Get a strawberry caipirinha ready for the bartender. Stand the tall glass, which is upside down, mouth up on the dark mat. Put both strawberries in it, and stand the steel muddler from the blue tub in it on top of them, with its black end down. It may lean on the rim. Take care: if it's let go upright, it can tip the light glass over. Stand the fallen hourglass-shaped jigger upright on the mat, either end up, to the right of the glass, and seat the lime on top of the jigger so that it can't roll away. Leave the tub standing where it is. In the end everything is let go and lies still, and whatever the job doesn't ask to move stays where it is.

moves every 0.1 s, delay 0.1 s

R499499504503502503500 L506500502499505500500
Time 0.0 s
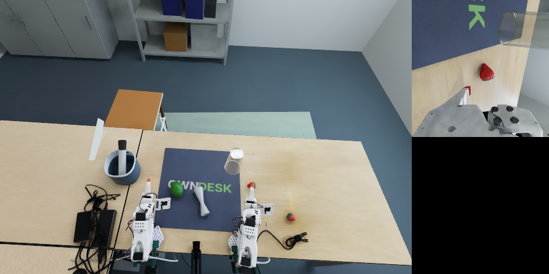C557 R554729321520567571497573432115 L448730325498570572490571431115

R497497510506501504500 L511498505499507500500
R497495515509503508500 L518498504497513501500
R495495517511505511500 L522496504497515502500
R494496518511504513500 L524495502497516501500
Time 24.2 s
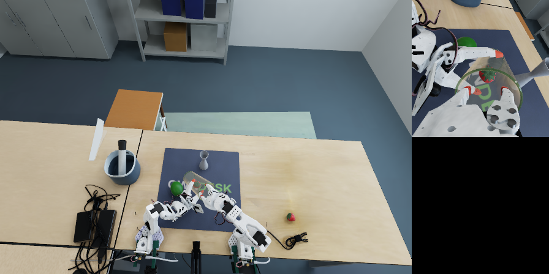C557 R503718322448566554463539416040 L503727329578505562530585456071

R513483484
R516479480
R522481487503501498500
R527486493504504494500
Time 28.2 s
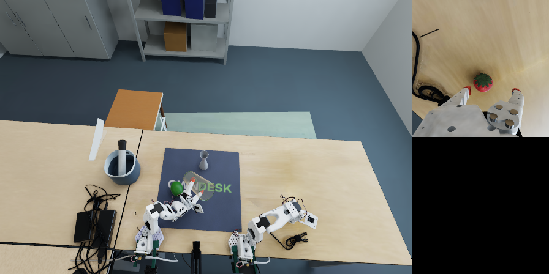C557 R595734302520598503457511410054 L503727329578505562530585456071

R504502493499500501500
R503501496
R502500498
hold
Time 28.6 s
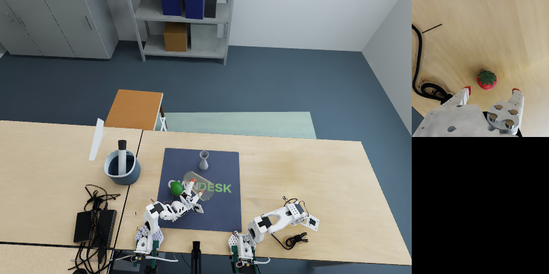C557 R596734301519598502456510411054 L503727329578505562530585456071

hold
hold
R502506500499498501500
R503513502
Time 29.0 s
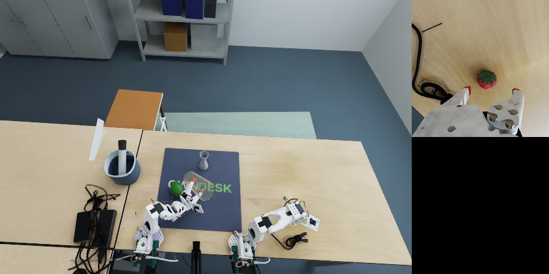C557 R596735300517598502457509410054 L503727329578505562530585456071

R504518504500498500500
R504519504
R502516503499498501500
R502511504
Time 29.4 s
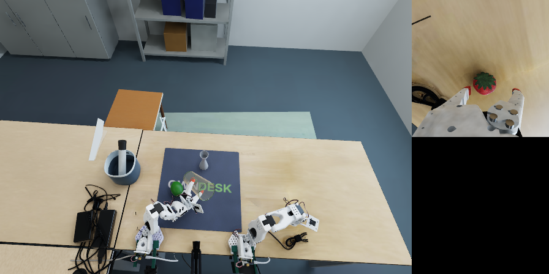C557 R599742301519598502458510410054 L503727329578505562530585456071

R501506504500498500460
R499503503500498500460
R499501502500498500460
R499501502500498500469
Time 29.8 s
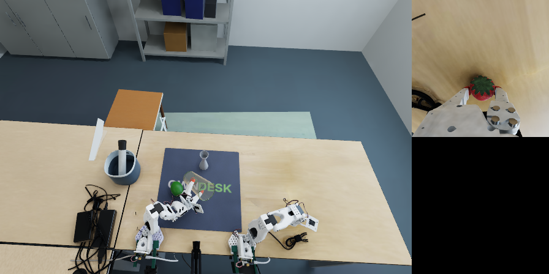C557 R600743302519598502458510410031 L503727329578505562530585456071

R499501502500498500470
R499501502500499500470
R500492501
R500483499500501500490
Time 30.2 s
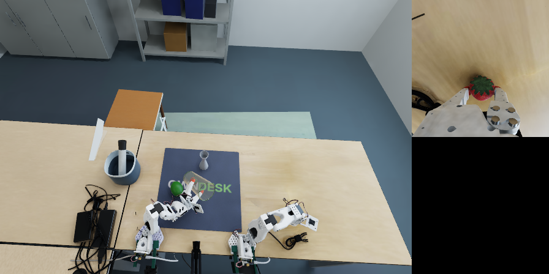C557 R599742302517599502459509409030 L503727329578505562530585456071

R493480511502500498490
R488479523504498495490
R490487517503498497490
R487490515504499497490
